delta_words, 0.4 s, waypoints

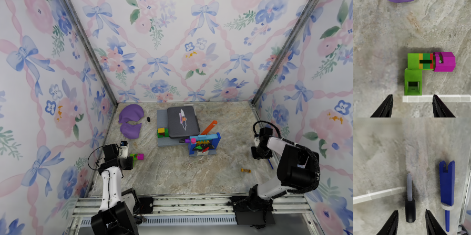R 513 873 378, 26 96 8, 96 -25 -10, 38. L -285 821 326, 0 88 48, 100 0 0, 52. Camera 900, 0 78 62, 100 0 0

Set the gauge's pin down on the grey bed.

R down 3 near 2 ccw 1 close 1 L right 0 open 1
